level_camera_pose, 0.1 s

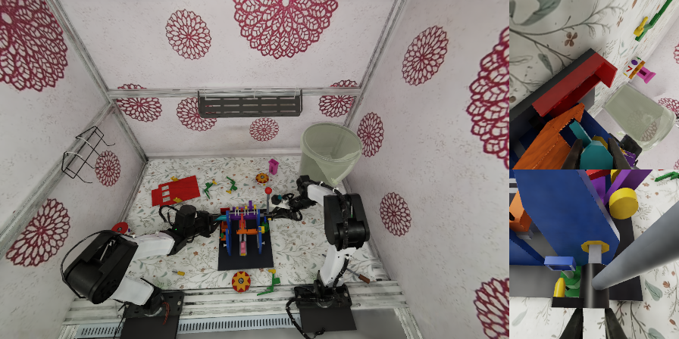R 94 804 432, -77 64 -7, -10 0 100, 20. L -153 805 413, 62 52 59, -5 -72 69, 20. Camera 884, 0 76 65, 100 0 0
R524701358423564493490500600020 L462701353562552559495428569020

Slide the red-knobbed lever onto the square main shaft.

R521700358422563493491500600019 L462701353562552559495428569000
